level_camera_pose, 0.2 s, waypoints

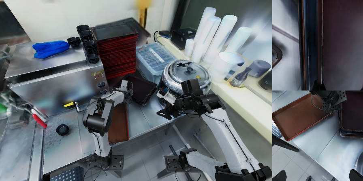R 147 536 339, -61 72 32, 47 1 88, 86. L -40 738 574, 19 78 60, 39 -62 68, 2. Camera 829, 1 76 65, 100 -2 0
R537634335439572532547501588086 L490684393519578560539438568002

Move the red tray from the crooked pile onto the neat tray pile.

R537634335439572532547501588087 L490684398515574566539434565000
